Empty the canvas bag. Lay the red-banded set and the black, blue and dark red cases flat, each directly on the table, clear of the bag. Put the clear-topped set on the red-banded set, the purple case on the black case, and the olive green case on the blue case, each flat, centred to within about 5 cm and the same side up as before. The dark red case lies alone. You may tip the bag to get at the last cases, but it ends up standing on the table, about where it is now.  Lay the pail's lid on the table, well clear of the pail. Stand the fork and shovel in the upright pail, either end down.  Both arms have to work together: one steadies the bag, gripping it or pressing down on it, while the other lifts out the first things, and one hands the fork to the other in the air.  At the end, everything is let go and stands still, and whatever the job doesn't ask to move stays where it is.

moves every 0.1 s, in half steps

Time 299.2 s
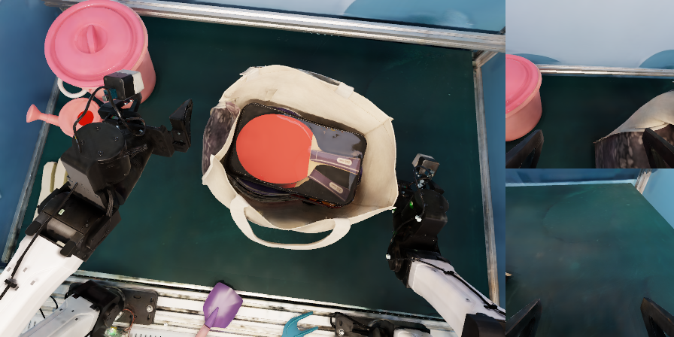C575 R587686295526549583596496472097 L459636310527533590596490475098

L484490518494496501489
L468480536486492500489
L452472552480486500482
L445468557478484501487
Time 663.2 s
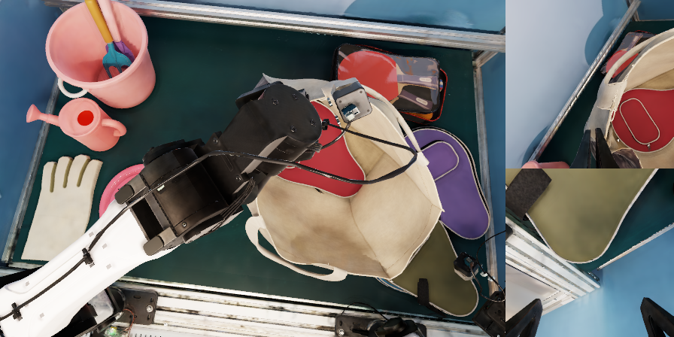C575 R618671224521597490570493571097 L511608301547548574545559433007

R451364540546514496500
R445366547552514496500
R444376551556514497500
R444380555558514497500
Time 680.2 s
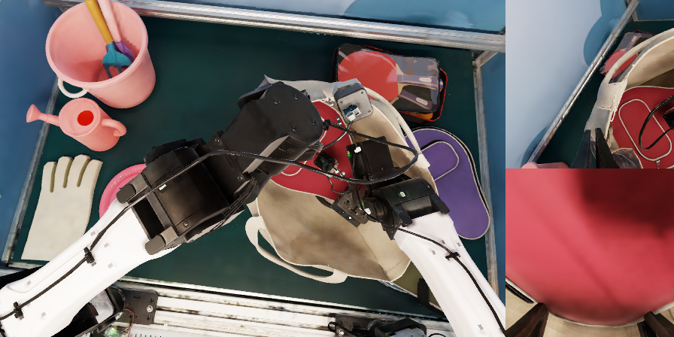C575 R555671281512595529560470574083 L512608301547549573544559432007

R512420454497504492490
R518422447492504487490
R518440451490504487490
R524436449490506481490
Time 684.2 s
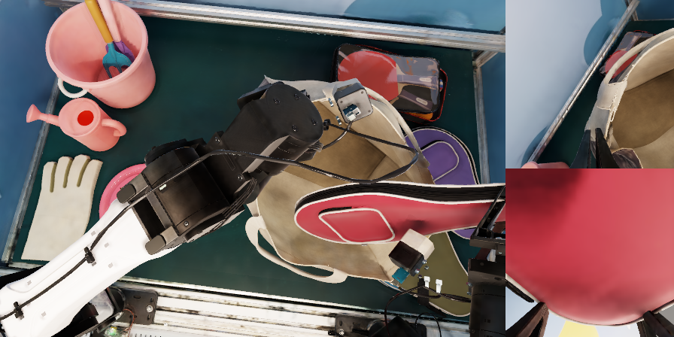C575 R573596259532516593451419531083 L512608301547549573544559432007

R482460516520466516490
R480462519518466518490
R478458515517466522490
R473460511515466522490
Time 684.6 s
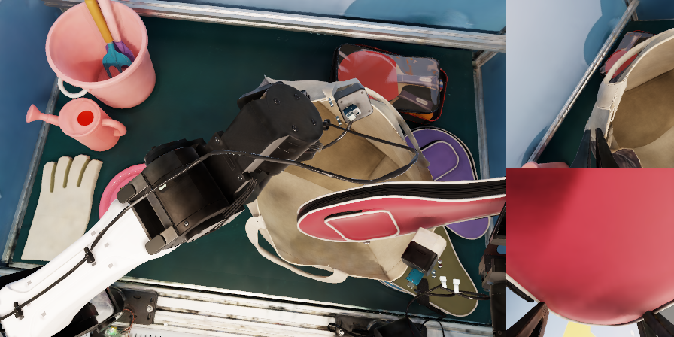C575 R575593261522514596455414523082 L512608301547549573544559432007

R467456508513466527490
R457456507508466529490
R450456504502468532490
R439460497496470531490
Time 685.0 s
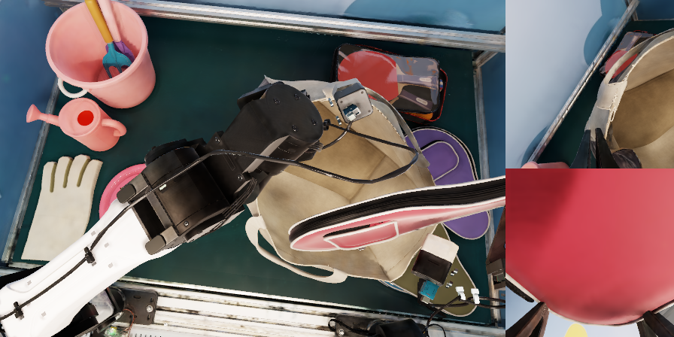C575 R570585261508513599463408515082 L512608301547549573544559432007

R437468492490472529490
R425478483483470526490 L487492510495496495494
R425484479479472523490 L474486521489490491494
R422494475478470519490 L465492530482488488494
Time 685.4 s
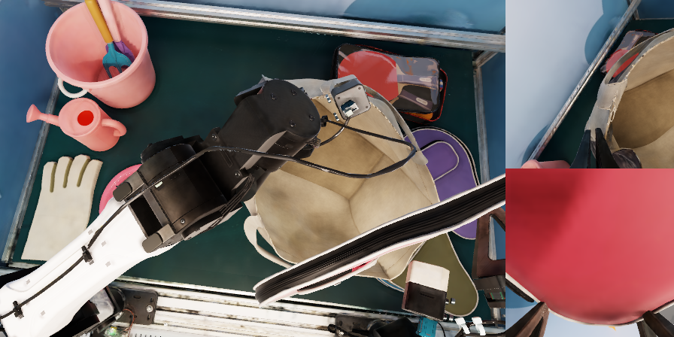C575 R557578259486518597471405514082 L510607302546549574546558433007

R426502475478470515490 L462502535478486487494
R430510472479470513490 L465532530473486491494
R428510469481466510490 L473554525471488495494
R425514465483464510490 L477560523471490495494
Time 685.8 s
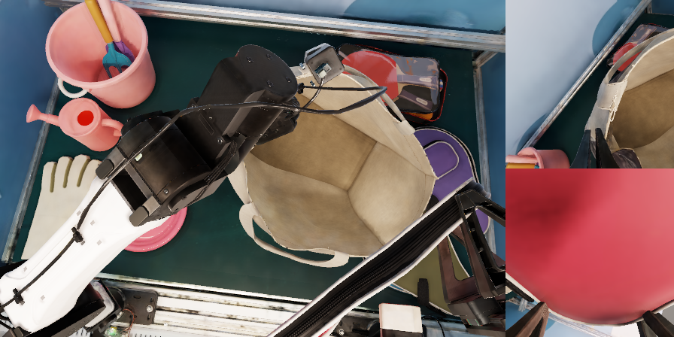C575 R547577255468526591472405517082 L504608308541553574553552433007

R423516461485462510490 L477554523471490493494
R422520457485458510490 L475550523473488493494
R424520453485456510490 L475548523475488493494
R425520447483456510490 L474544521475488491494
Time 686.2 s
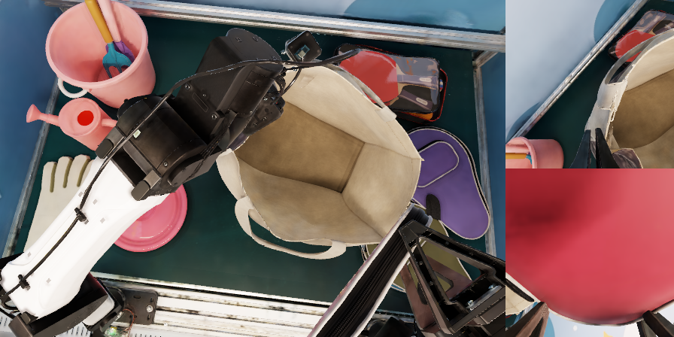C575 R535580248446531579471406517082 L499614313536560571558545432007

R422524441481452508490 L472540520476488489494
R428532436479454507490 L472542520476488489494
R436540437476456505490 L474548519475490491494
R449556446474466499490 L476546517475490491494
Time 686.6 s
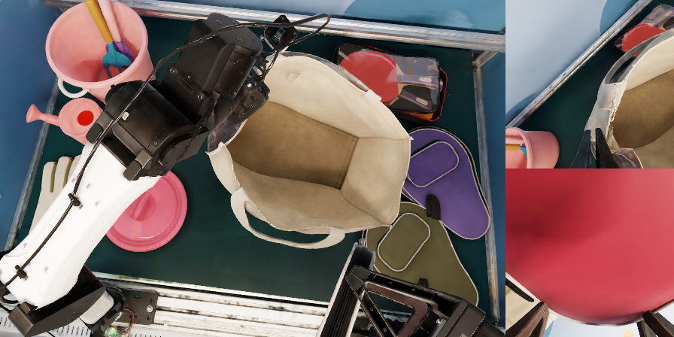C575 R525583239429536561468407518082 L493617317533564569564538434007

R466562456473478495490 L478544515477490491494
R480552468477486495490 L485538508481492490494
R487548479479492495490 L487536508483494490494
R492542485483496494490 L489532507485494492494
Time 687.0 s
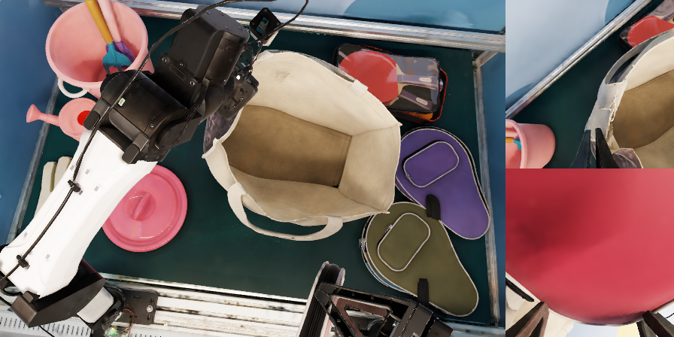C575 R522590235427545551462411525082 L489621320531568567568533435007

R492542487483498494490 L489524507487496492494
R495532489487498496490 L494518503489496491494
R499522494492500497490 L496522500491498493494
R500514498494500499490 L500526498491498495494
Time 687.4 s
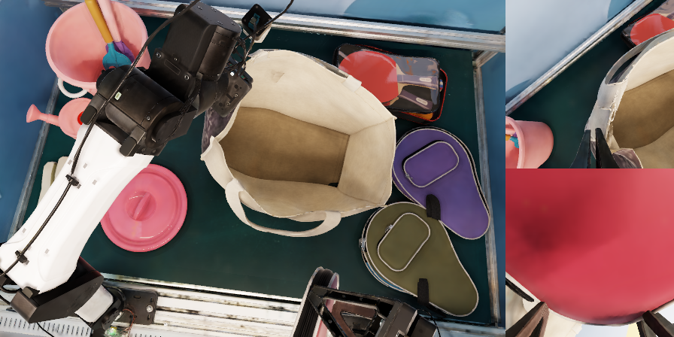C575 R521593234428549548459413528082 L487623321530569566570531435007

R498512498 L503524496494500497494
R498510498 L505524493494500497494
R498508498 L507528491494500499494
R498508498 L507532491494502499494
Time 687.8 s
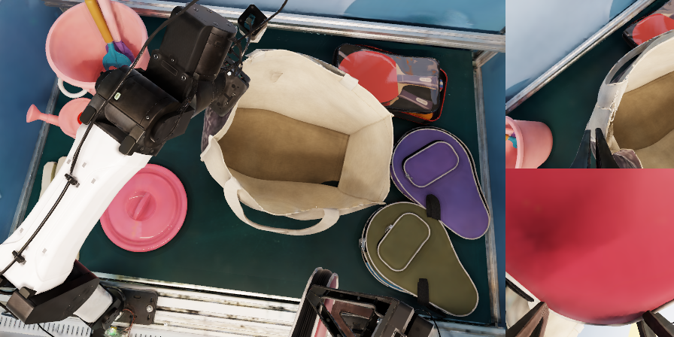C575 R521595234428551548458414529082 L487624322530569566571530436007

R498504498 L507532491492502499494
L509530491492502499494
R500496498 L511528491490502499494
R500494500 L511528491490502499494
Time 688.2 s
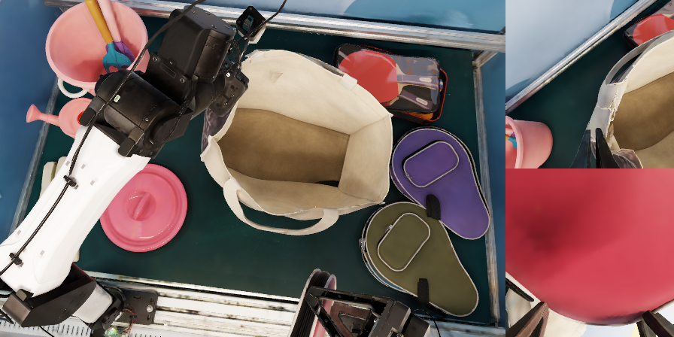C575 R521595233428551546458414530082 L486625322530568567571530437007

R500496500 L511528491490502499494
R498496502 L511528491490502499494
R498496502 L509528491492502501494
R498496502 L509524489492502501494
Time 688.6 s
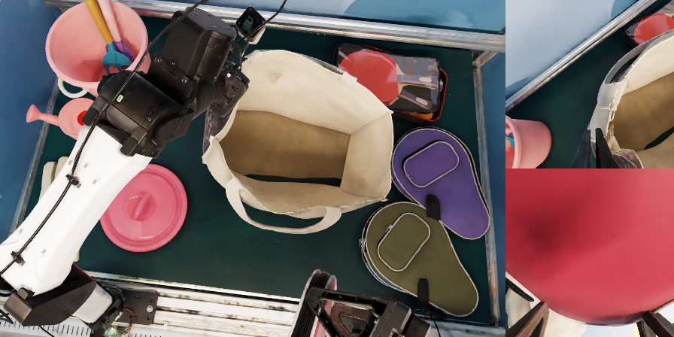C575 R521595233428551546459414530082 L486626322530568567572530437007

R498496502 L509518489492504501494
L506518487492504501494
L508518487492504501494
L506518487492504501494
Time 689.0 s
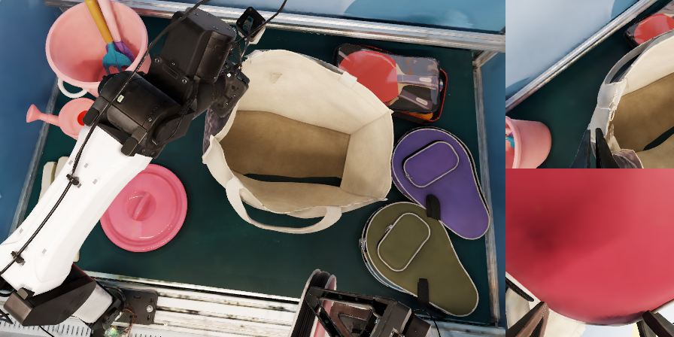C575 R521595233427550546459414530082 L486626322530568567572530437007

L507518489492504501494
L506518487492504501494
L506518487492504501494
L507516489492504501494
L507518489492504501494
L507516489492504501494
R506526503492514497490 L507514489492504501514
R513552508483526492490 L505514489492502501507
R515580510474536485490 L505510491492502503517
R520594512470542482490 L496506499495502505509
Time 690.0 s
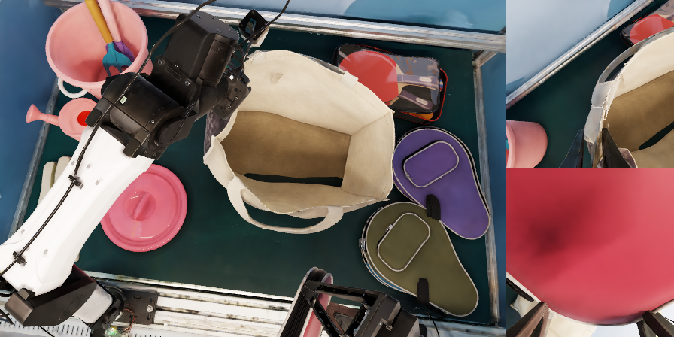C575 R521601233433556549460417540082 L488627321532569565572528436022

R521602509467544480490 L494502501497502504519
R521606505465544478490 L488498501499500504512
R520606502465542478490 L487492506500500504519
R520606498465542480490 L485486508502498504513
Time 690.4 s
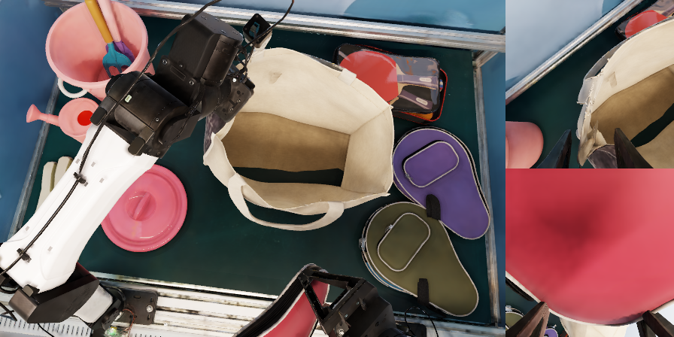C575 R521614233447569550463428559082 L489628320533571562570526434046

R519606494465542480490 L483484510504496503507
R517608492465542478490 L481478512506496503500
R517602490467542480490 L476458503506496503500
R519604488465542480490 L473436491506496503500
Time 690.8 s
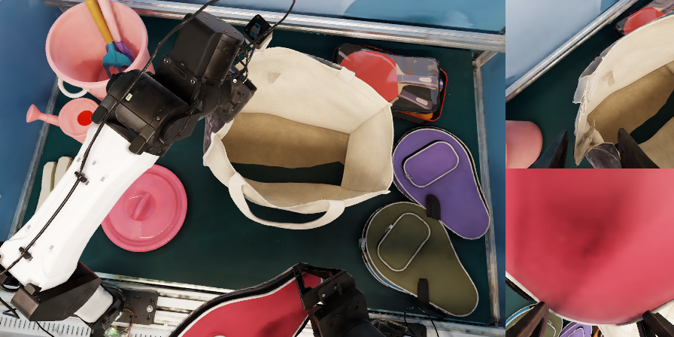C575 R520628233462581546471443577082 L489628319533573560570525433049

R516602486465542480490 L468416484506496503500
R516600484465542480490 L464402482510494501500
R510598483468540482490 L453404478510492503500
R508598483468540482490 L444418475509492505500
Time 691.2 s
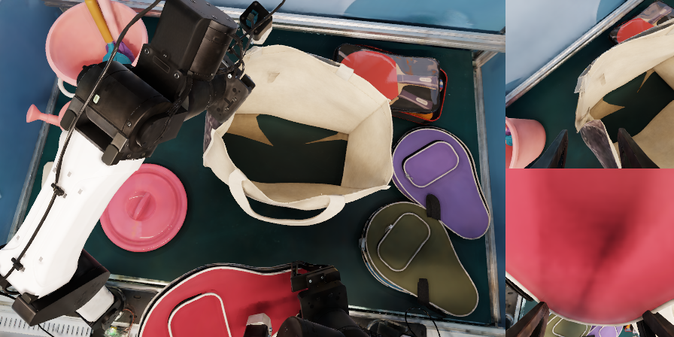C575 R519641232478589539484458589082 L488616314535571560569524432049

R506598481468540484490 L429440464507492507500
R502596482468540486490 L418458458507490507500
R506596481468540486490 L409462449507490507500
R508596481468540484490 L405438445516490502500
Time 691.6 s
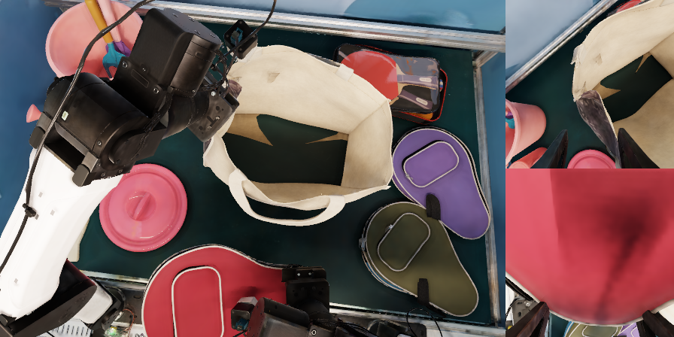C575 R517655230490596528500472596082 L481616305532577555568522430049

R512596480468540482490 L412422454522492497500
R513596478467540480490 L419430464522492497500
R517594476467540478490 L438442489520492498500
R519594473467540478490 L452458506518492500500
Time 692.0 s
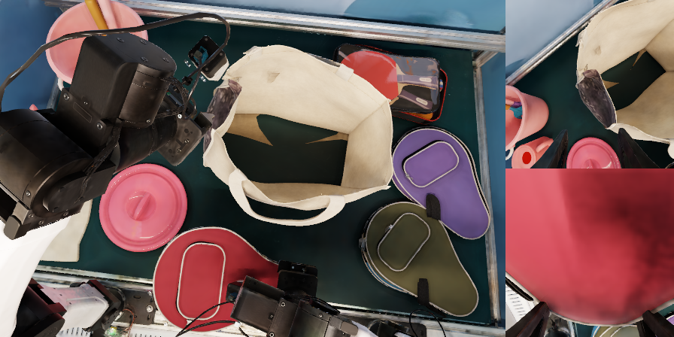C575 R516669230502599514518485597082 L474611297534575557568522430049

R521592473467538478490 L464464517516492502500
R523592471467538478490 L466464516518492502500
R525588473469532478490 L466456516520492502500
R527582475473528477490 L466456516520492502500
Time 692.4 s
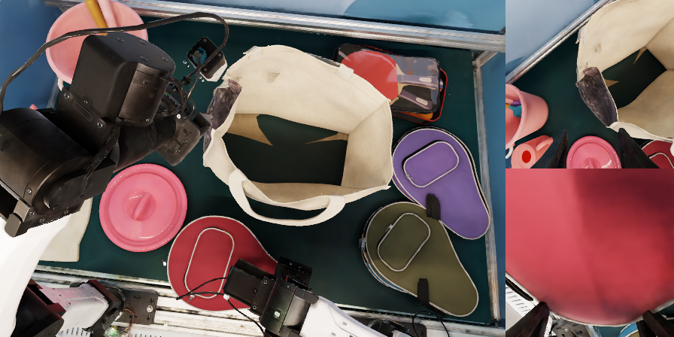C575 R515683229510599500535497594082 L473611297533575557568522431049

R532568478479516478490 L470456516518492500500
R536554481485508480490 L479460513516494500500
R538540481490502481490 L489470509514496498500
R542532481490500481490 L495486505508498499500
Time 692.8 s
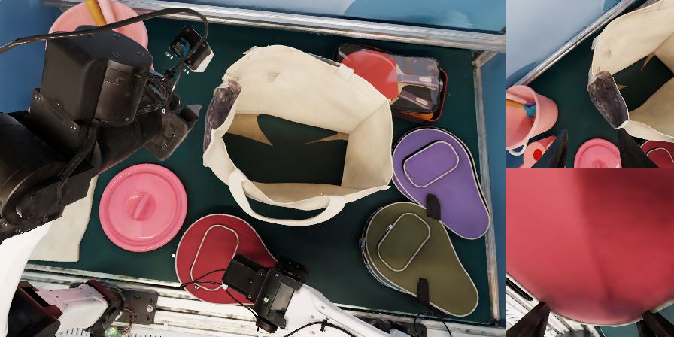C575 R516692228514599495540499592082 L470606298532571563570527434049

R540532481490498483490 L499498504
R538532481490498483490 L502508504
R536524483492498483490 L502514504
R534516484492498485490 L504514503
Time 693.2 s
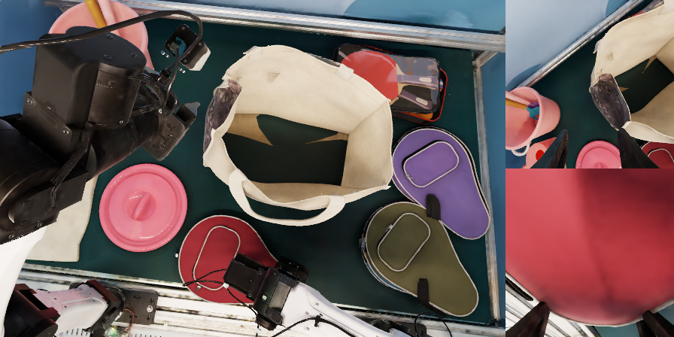C575 R516695228515599494540499592082 L470606299532569564571528435049

R534508484492498485517 L502512502
R536508483492498485517 L502506502
R536508483492498485515 L502506502
R540508481492498483500 L502504502
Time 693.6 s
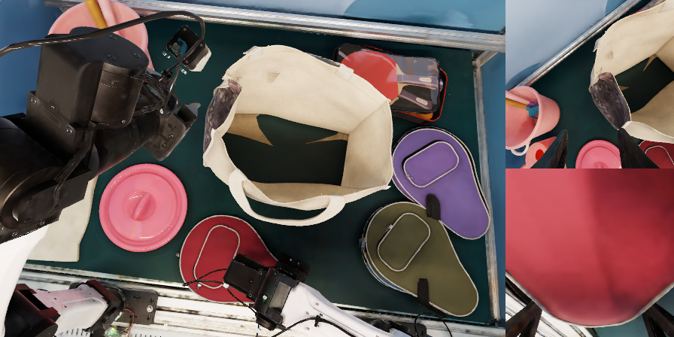C575 R516696228515599494540499592097 L470606299532570564571528435049

R538506483492498483500 L502504502
R531502486492498485500 L502504502
R521482491495498491500 L504504500
R512466497 L504504500
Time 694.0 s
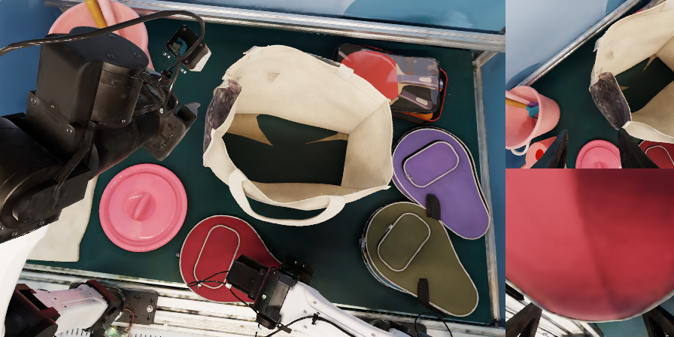C575 R520696226522597491540500592097 L470606299532570564571528435049

R498444500500498502500 L504504500
R484430504503498508500 L502504500
R479430507505498511500
R488438501503498508500
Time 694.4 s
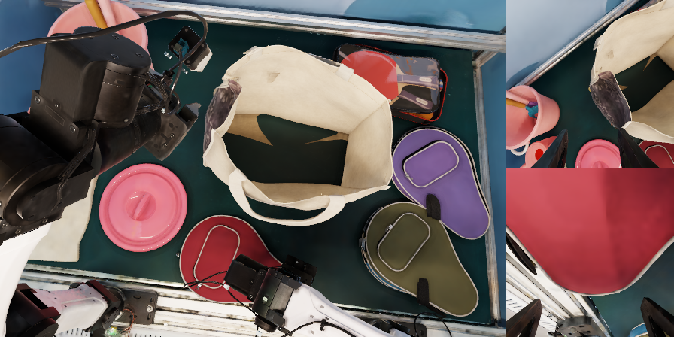C575 R520689226521597491540500592097 L470607299531570564570528435049

R498448496
R501454494
R499456494
R496462497
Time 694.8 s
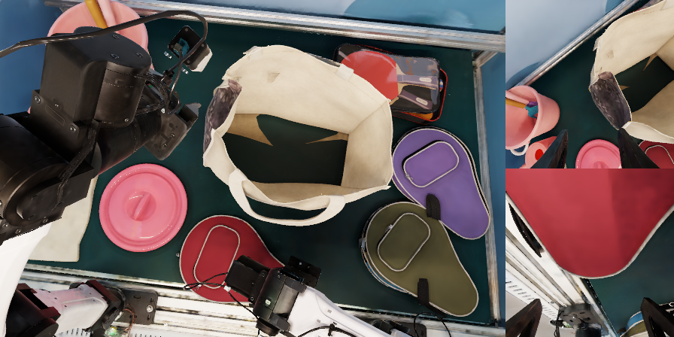C575 R521685226522597490540500592097 L470607299531570564570528435049

R496464499503500506500
R494466499500500504500
R496464497
R496464497
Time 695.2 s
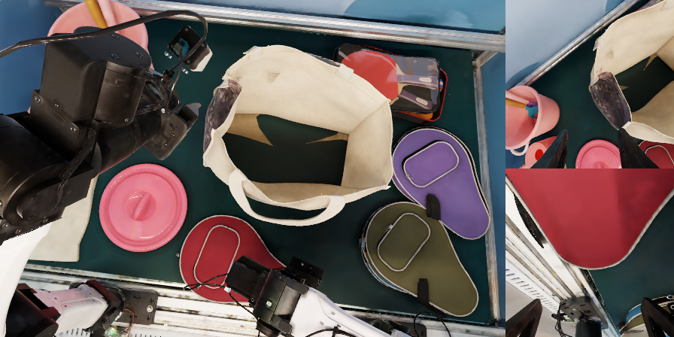C575 R522682225524597490540500592097 L470607299531570564570528435049

R494470497503500506500
R492476499503500506500
R488480501503500508500
R488482501503500508500
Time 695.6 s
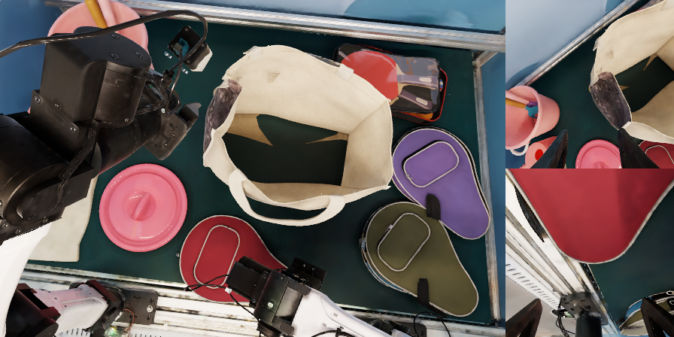C575 R523681225525596489540500592097 L470607299531570564570528435049

R488482501503498508500
R486482502503500508500
R488484501503500508500
R492490499503500506500
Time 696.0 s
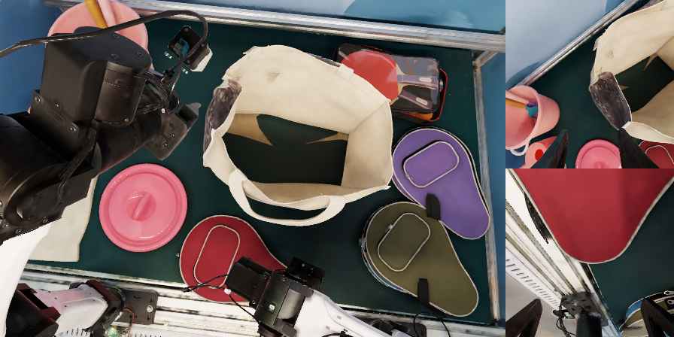C575 R521679225522597490540500592097 L470607299531570564570528435049

R498496498
hold
hold
hold
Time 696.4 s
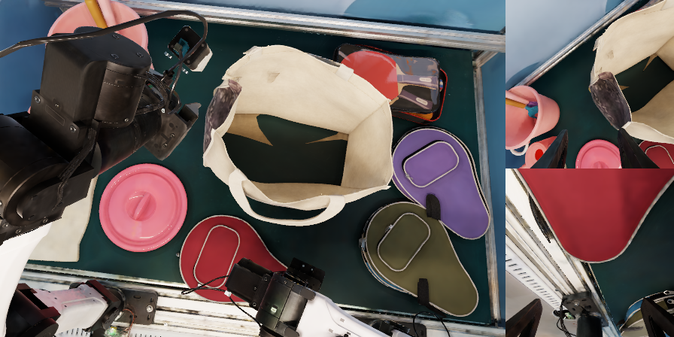C575 R521679225521597491540500592097 L470607299531570564570528435049

hold
hold
hold
hold
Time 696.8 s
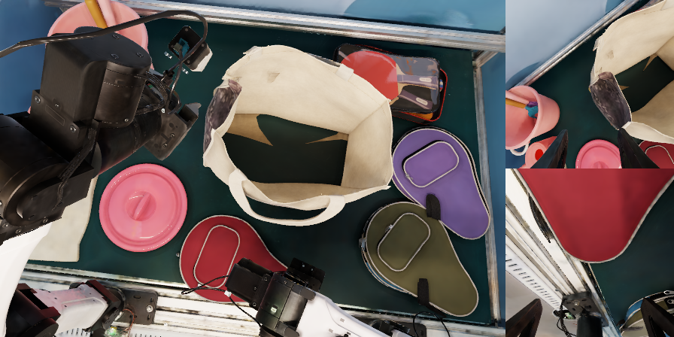C575 R521679225521597491540500592097 L470607299531570564570528435049

hold
hold
hold
hold
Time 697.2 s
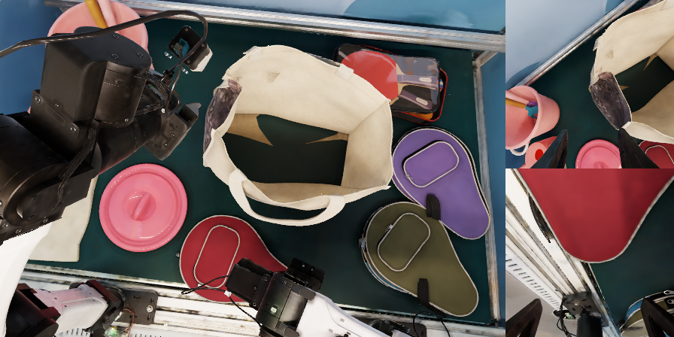C575 R521679225521597491540500592097 L470607299531570564570528435049

hold
hold
hold
hold
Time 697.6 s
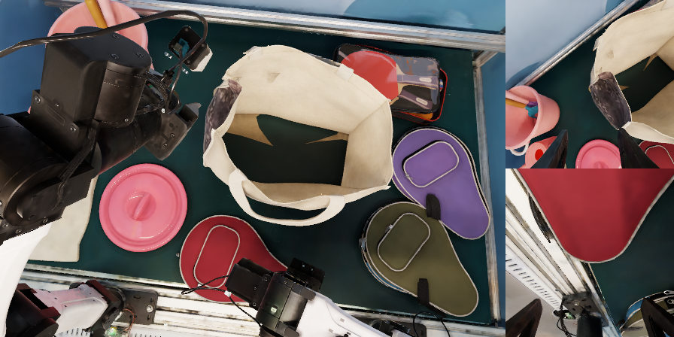C575 R521679225521597491540500592097 L470607299531570564570528435049

done
